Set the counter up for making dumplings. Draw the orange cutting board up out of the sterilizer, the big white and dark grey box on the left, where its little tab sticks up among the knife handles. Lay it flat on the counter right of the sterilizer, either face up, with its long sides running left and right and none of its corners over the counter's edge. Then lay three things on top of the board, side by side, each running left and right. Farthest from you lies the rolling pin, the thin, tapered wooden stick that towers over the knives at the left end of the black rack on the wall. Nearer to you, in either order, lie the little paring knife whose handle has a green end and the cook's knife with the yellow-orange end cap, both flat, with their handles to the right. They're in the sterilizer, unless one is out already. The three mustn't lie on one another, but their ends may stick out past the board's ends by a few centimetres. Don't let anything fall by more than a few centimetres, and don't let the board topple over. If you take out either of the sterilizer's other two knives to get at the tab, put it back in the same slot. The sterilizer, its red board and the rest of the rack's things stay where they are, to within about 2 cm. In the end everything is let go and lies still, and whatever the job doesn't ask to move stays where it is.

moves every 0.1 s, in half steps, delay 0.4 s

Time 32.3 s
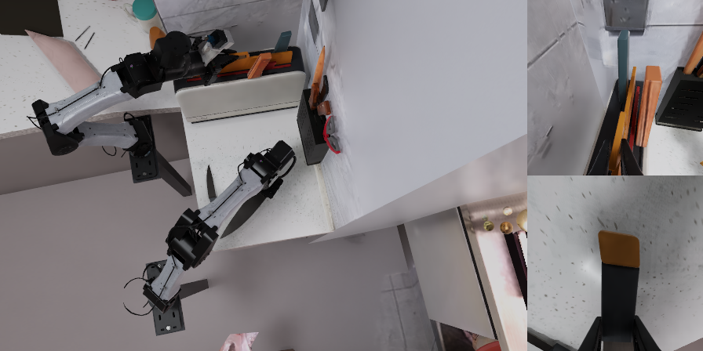C578 R495830315503600503581499441029 L478755383583542537538505408010

R486476447506560492490 L499376494508526474490
R484478445506560492490 L498374492508524474500
R484480443503560492490 L498358489510518475505
R484482443503560492490 L496346488513510475500
R484484443503560492490 L495334487514504473490
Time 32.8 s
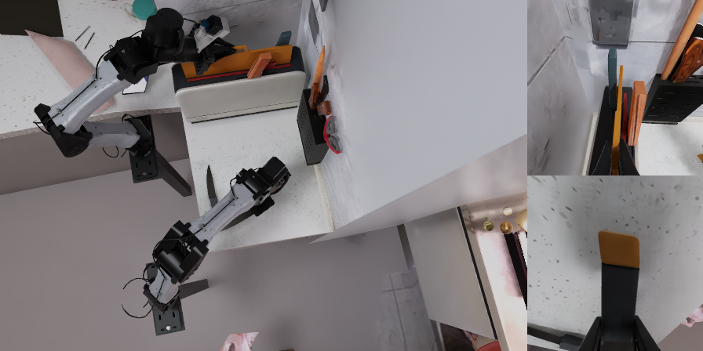C578 R491829303504600500555498417029 L477748383589542519523497403007

R491484460503542492490 L493352485515502471494
R500500500500500500490 L500500500500500500494
R500500500500500500490 L500500500
L499504497
R496498492
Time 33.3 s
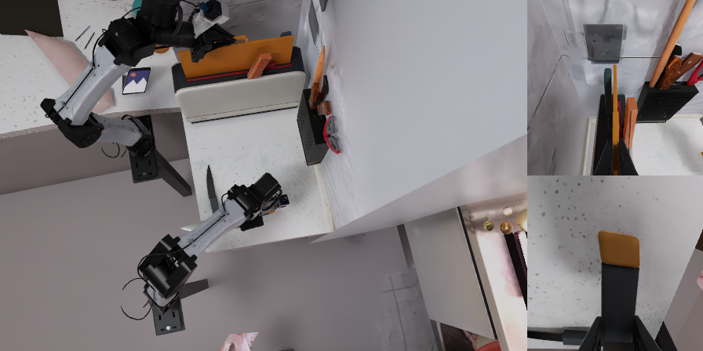C578 R488828292504600498527497404029 L478739383589544514517495402006

R495498494
R495498494
R495498494
R490490479502516497490 L497496493502500497506
R484484463503530492490 L495492487505502493500
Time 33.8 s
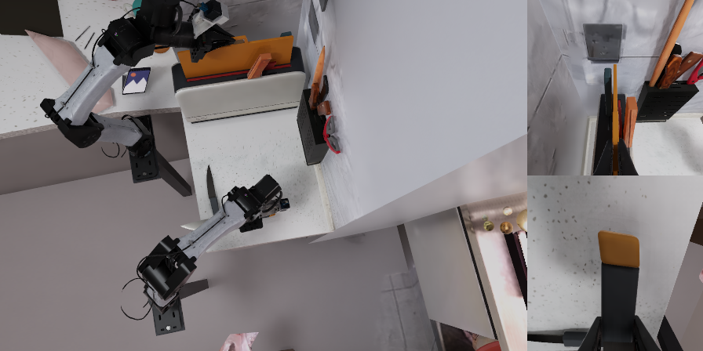C578 R488828292504600498524497403029 L478738383588545514517496402006

R479482449503544492490 L492474480508502488500
R484478445504552491490 L489448478511502484500
R487484445503556492490 L489416478513504477500
R485490444500558493490 L488390475517504473500
R482494441499558494490 L488362475518504471500
R482494441500558493490 L491346477516504470500
R482492441500558493490 L495348482514504473500
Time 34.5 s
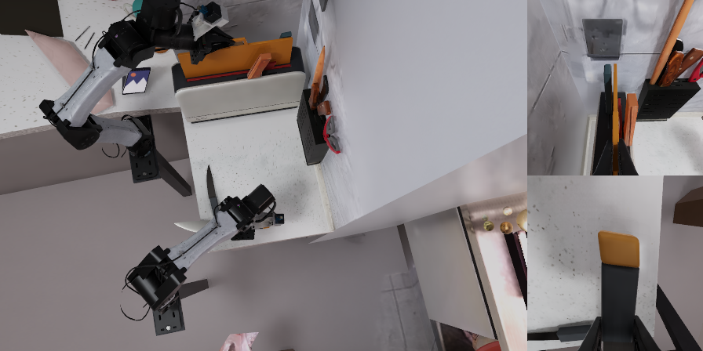C578 R484827284504600497504497400029 L477740383588545514518496402006

R482492441500558493490 L499358487510506478500
R484494443498558492490 L498366489509506484490
R480496440497558493490 L495370487509506484494
R479496439496558495490 L479392481509506477494
R478496436496558495490 L464418478507504468494
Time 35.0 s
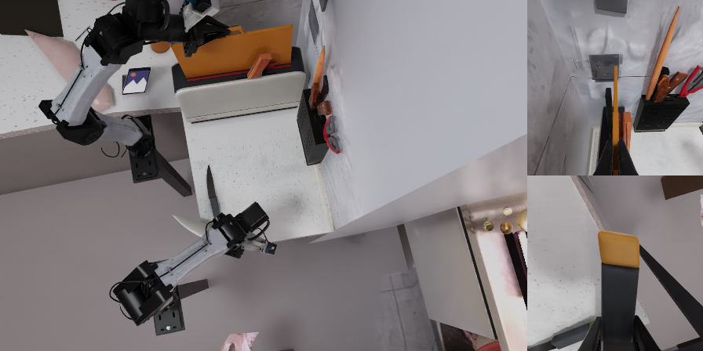C578 R479827272503600495470496405029 L476723382591537516518499402006

R475496434495558497490 L451426476506504460494
R472498435495556497490 L449400472513504446494
R480498452497540498490 L462378471521506444494
R481500458497534498490 L465364466529508440494
R483500461496532499490 L469368467530510443494
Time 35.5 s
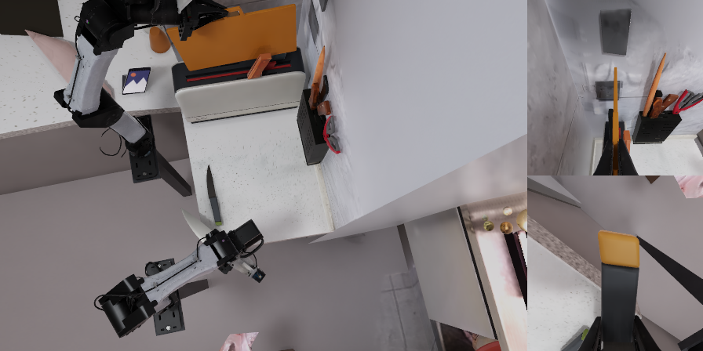C578 R475826259504600493435497424029 L474711383593533516519494402006

R481502460496530499490 L468384473526508448494
R482500466496526499490 L470390472525506454494
R483500469496524499490 L477400470526506462494
R484500470496522499490 L481412468526506469494
R484500470494520498490 L483424469526504477494
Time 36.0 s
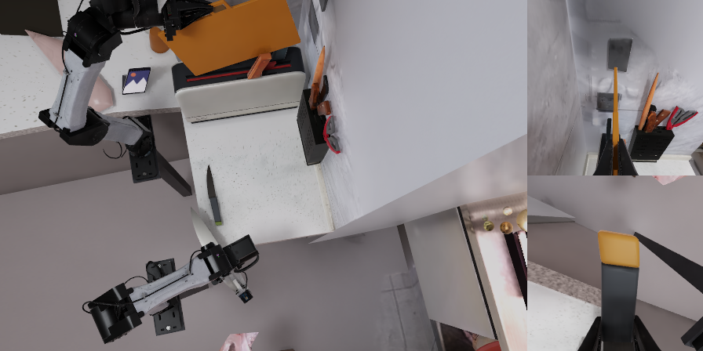C578 R472826252502600492419497442029 L468702383598512519520489403006

R484500470494518498490 L482432473524504480494
R486500471496518499490 L481438475522502481494
R486502471496518499490 L481438475522502481494
R487502476494514501490 L483440476523500484494
R488502482494508501490 L485448480520500485494
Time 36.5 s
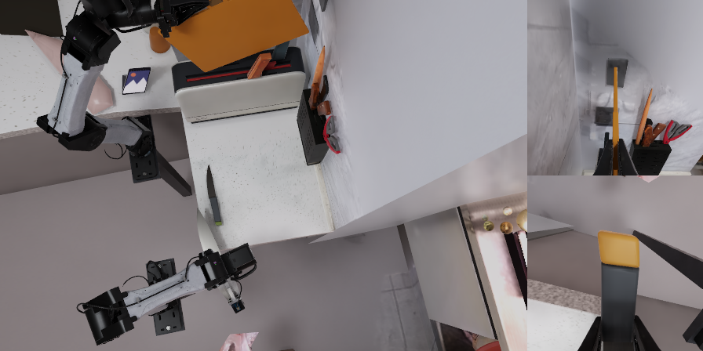C578 R470826248502600491412498453029 L468698382598503518518489402006

R490502486496504499490 L490460486515500489494
R492502487 L495478494510500492494
R494502488 L501492503
R495500489 L503502507
R495500489 L503506509
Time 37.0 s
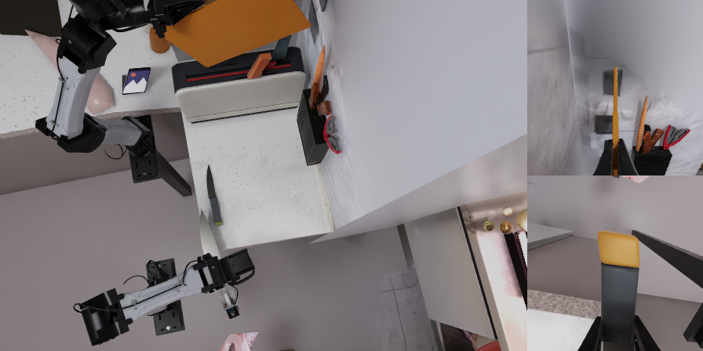C578 R469826245501600491409498460029 L465691379599495516516496401006

R496500492 L503508509
R496500495 L504508508
L504508508
L504508508
L503508507
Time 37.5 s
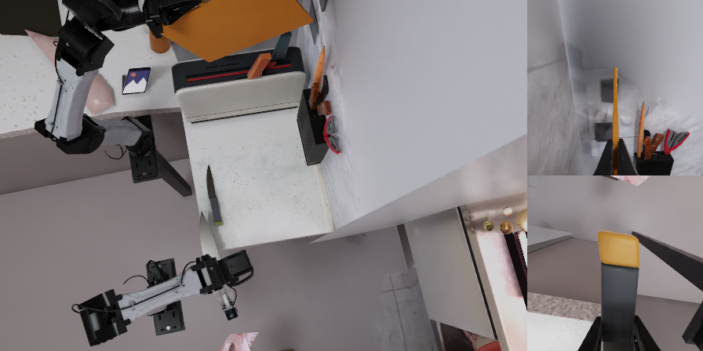C578 R468826244502599490408498460029 L465689378599492515515499401006

L504506505
L502506504
L502506504
L501504503
L502504501
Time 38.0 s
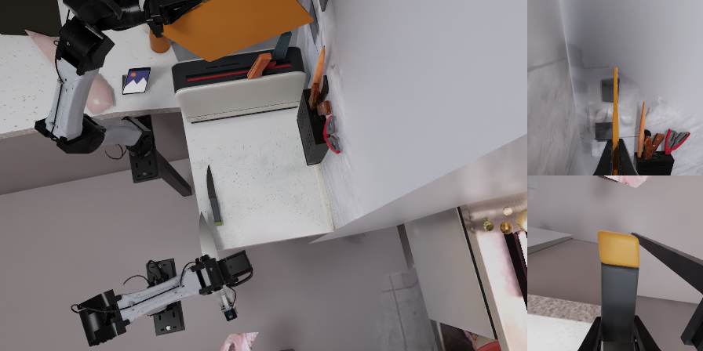C578 R468826243502599489408497460029 L465689379599492515515498401006

L502504501
L502504501
L500504500
L500504500
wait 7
L500508471501508503494
L497514444501516506494
L495522419500524507494
L492520399503530507494
L489520393505532506494
L489520393505532506494
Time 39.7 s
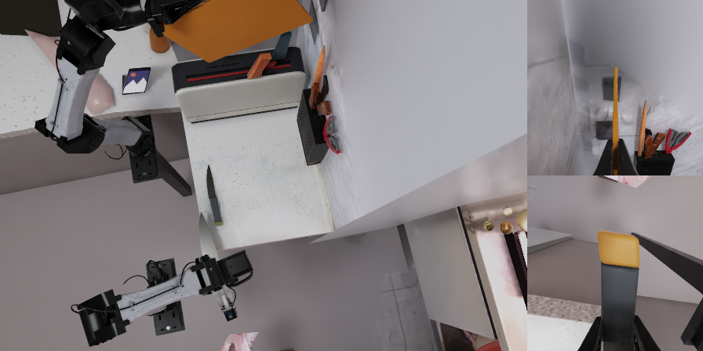C578 R468826243502599489408497460029 L466691378599495515515496401006

L492528402506530509494
L495534409506530509494
L496544417506528509494
L497548423509526508494
L500554430513526506494
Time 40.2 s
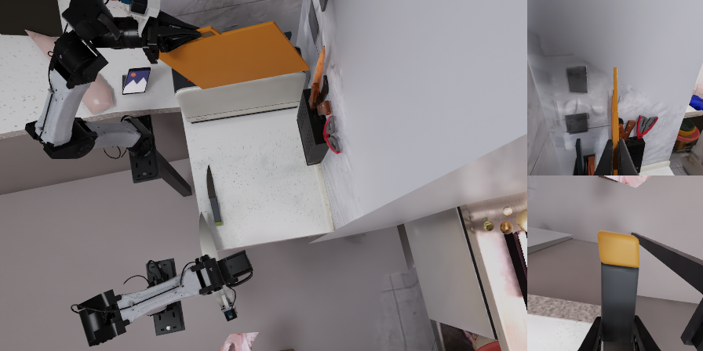C578 R468826243502599489408497460029 L465695361600498497497497400006

L499552434515526503494
L499558441516526501494
L501554442519528496494
L503552446522530493494
L504548449525530488494
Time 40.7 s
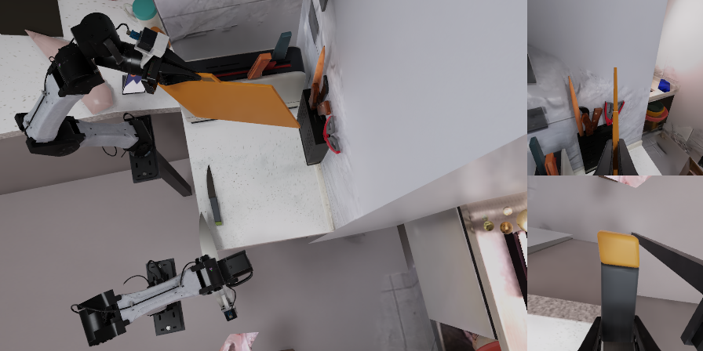C578 R468826243502599489408497460029 L465707343596507474474497404006

L502546451525532485494
L500546447525536485494
L498544443526538484494
L498544440524540483494
L498546443525540481494
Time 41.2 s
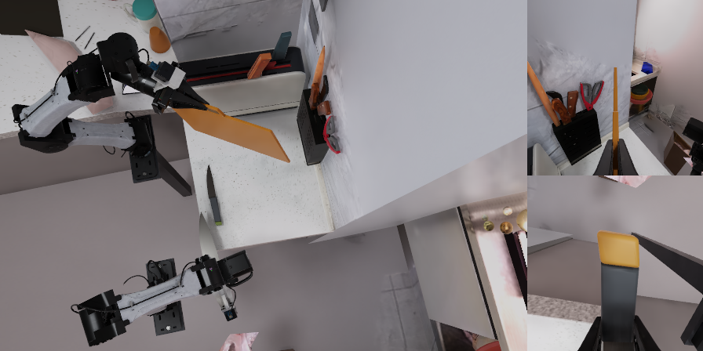C578 R468826243502599489408497460029 L466724334590515460459501409006

L499548446524540480494
L502548448525540478494
L504548449524542475494
L507546451524542475494
L513548453524544473494
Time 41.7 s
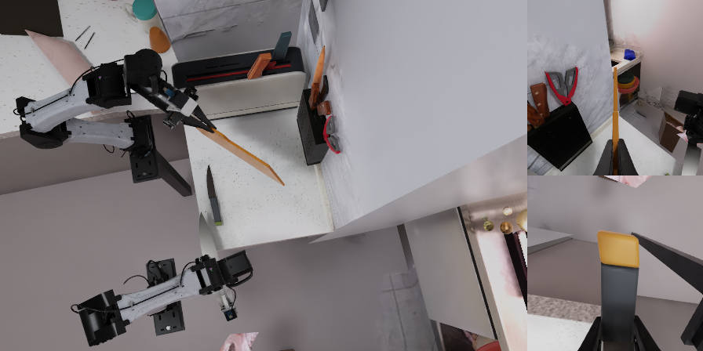C578 R468826243502599489408497460029 L469740327581522445442510419006

L518552456524544473494
L517554458523544470494
L519552462523544467494
L521550463522546464494
L524550465522546462494
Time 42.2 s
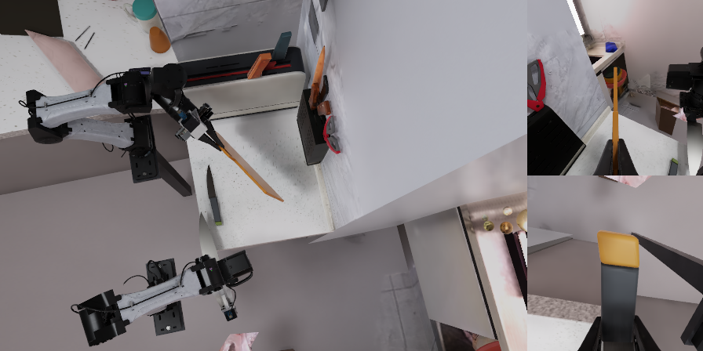C578 R468826243502599489408497460029 L472755321569527433428521434006

L524550468520546460494
L524550468520546458494
L523548470520548458494
L520548470518548456494
L516552470518546456494
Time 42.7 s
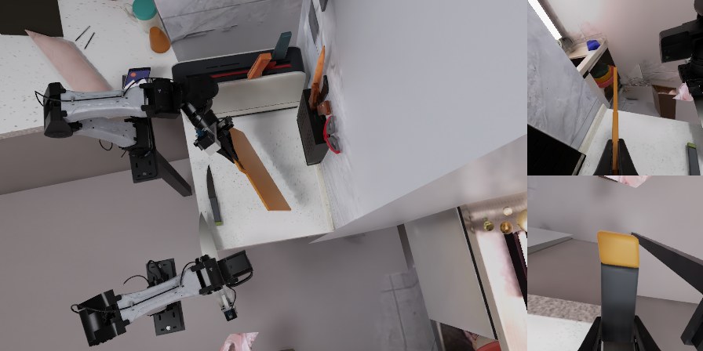C578 R468826243502599489408497460029 L480772318558531425420535452006

L502550470515542454494
L488552468512538450494
L471550468509534452494
L463546469507528451494
L459540472505524450494
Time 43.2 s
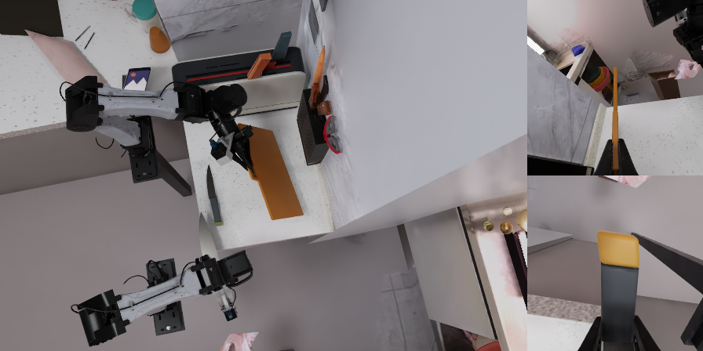C578 R468826243502599489408497460029 L487788317549534419419552473006

L456538472504520452494
L457540475503516456494
L458542476503514461494
L463542479503514463494
L469544481504512466494
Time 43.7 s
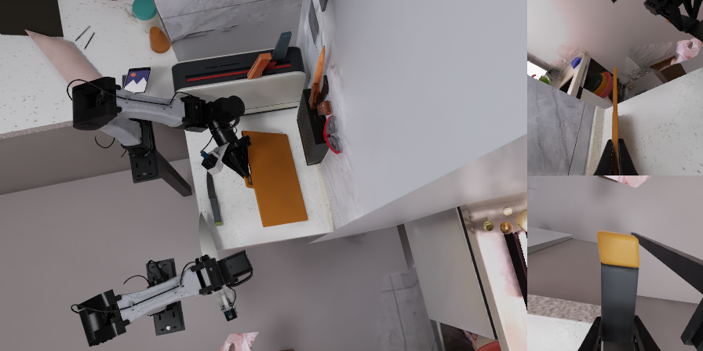C578 R468826243502599489408497460029 L482803315548529417431571485006

L478526482501512477494
L478526482502510480494
L480526484502510482494
L479528485502508482494
L480520486502508487494
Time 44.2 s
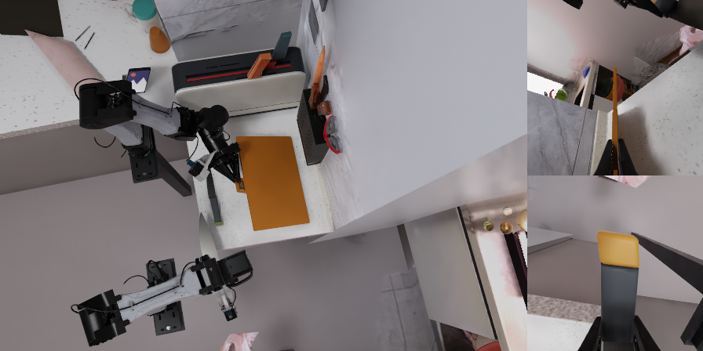C578 R468826243502599489408497460029 L477812313551521417447584489006

L482518488501508491494
L482516488501508491494
L482518488501508491494
L482520488501508491494
L482520488500508493494
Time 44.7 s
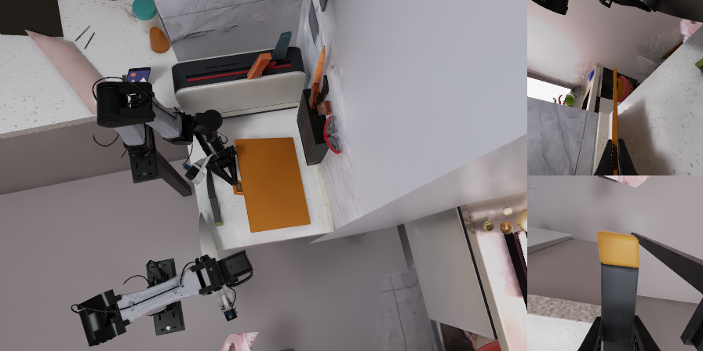C578 R468826243502599489408497460029 L475817313552518417454589491006

L482520488500508493494
L482516488501508496494
L485510487501508498494
L485506487500508500494
L485506487499508502494
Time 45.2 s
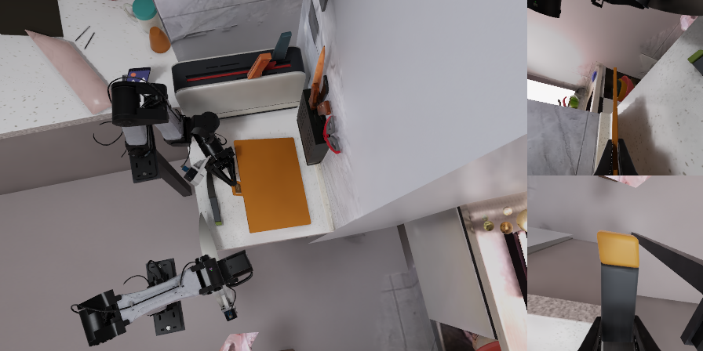C578 R468826243502599489408497460029 L474820313553516417460591492006

L485506487499508502494
L486506488499508502494
L488506489499506502494
L490504493
L490504493
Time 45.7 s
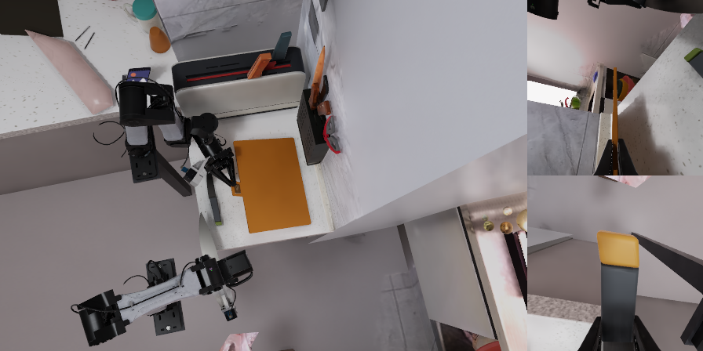C578 R468826243502599489408497460029 L474821312553516417461592492006

L492504497
L495502497
L497502498
hold
hold
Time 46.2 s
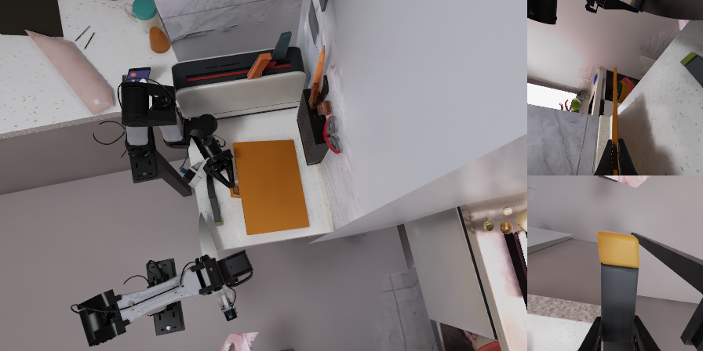C578 R468826243502599489408497460029 L473821311552515416461592493006

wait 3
L496508499502510504514
L492512497504518505505
L492522497508516506511
L493528500515510503500
L493536503520500502510
L495540504522494500506
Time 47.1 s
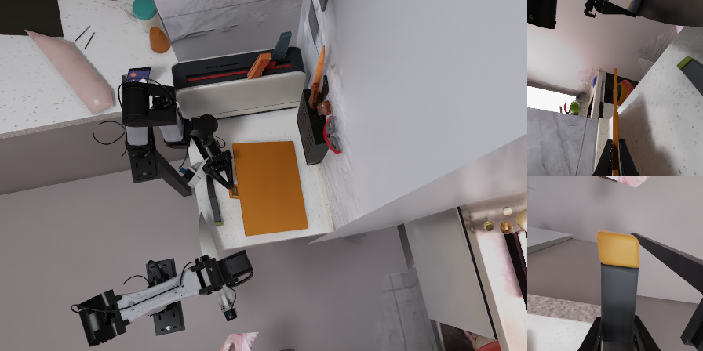C578 R468826243502599489408497460029 L471822310547516413460592495015

L501542506524490500509
L503546507526486501506
L504550508526484501508
L506548509526484501505
L508548510524484500508
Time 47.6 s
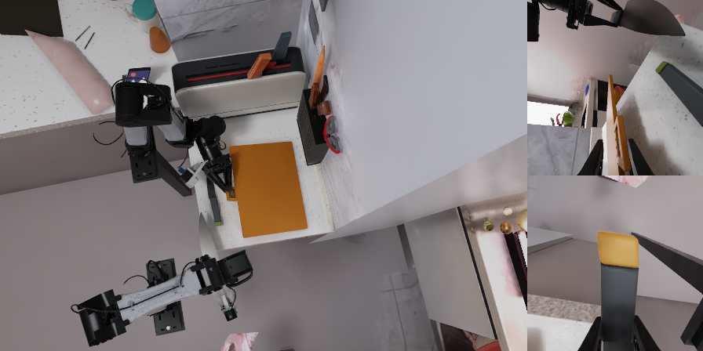C578 R468826243502599489408497460029 L469826309542522412461592505026

L508550513524482500505
L501542516518482512500
L495528518512480525500
L488516521506480538500
L479512520500478549500
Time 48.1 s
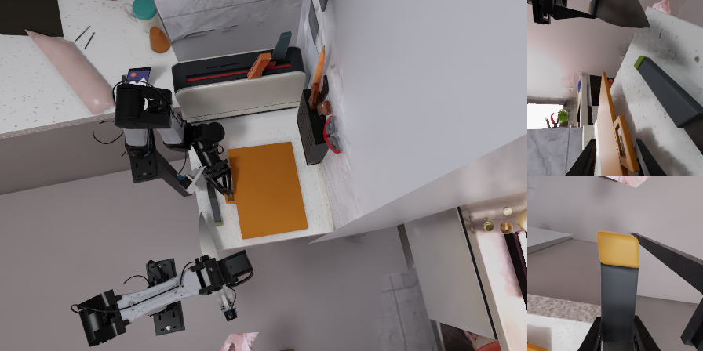C578 R468826243502599489408497460029 L468833308546532417461591514039

L480498518494472554500
L483486517489464558500
L496464519484458552500
L502456521482452551500
L513454533478448550500
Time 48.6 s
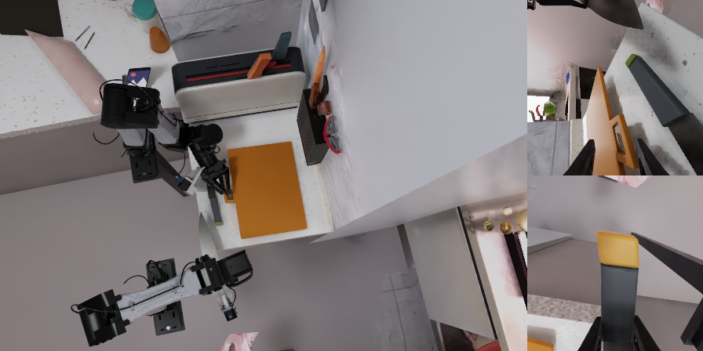C578 R468826243502599489408497460029 L466832309546540421448585512039

L527446543475444543500
L536438554472442537500
L543432561471442531500
L548426567469440527500
L550422568469442524500
